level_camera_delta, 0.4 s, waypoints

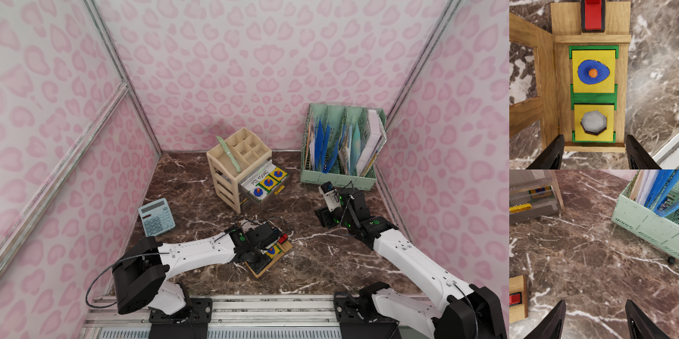R 252 734 418, -24 71 67, 91 -7 40, 63. L 5 818 270, 22 96 18, 63 0 -77, 61. Camera 887, -1 77 64, 100 1 0

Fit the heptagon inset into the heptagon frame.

R500500500500500500501 L522375502508517495501
